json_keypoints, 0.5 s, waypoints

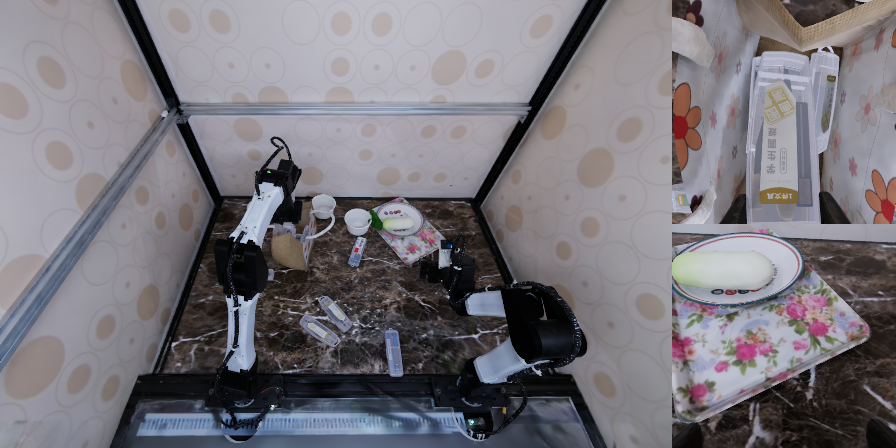R 386 -283 70, 87 5 -50, 6 -100 1, 95. L 474 218 172, 24 0 -97, -4 -100 -1, 38. Camera -132 73 892, 64 -1 -77, -1 -100 1
{"right": {"points": [281.7, -289.0, 129.7, 382.3, -226.1, 69.6, 389.2, -340.5, 70.7]}, "left": {"points": [444.6, 217.7, 288.5, 472.7, 188.7, 171.9, 474.9, 246.8, 172.4]}}

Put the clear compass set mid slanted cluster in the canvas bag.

{"right": {"points": [281.7, -289.0, 129.8, 382.3, -226.1, 69.8, 389.2, -340.5, 70.8]}, "left": {"points": [456.8, 216.7, 256.2, 478.3, 195.6, 138.0, 478.8, 239.2, 138.4]}}
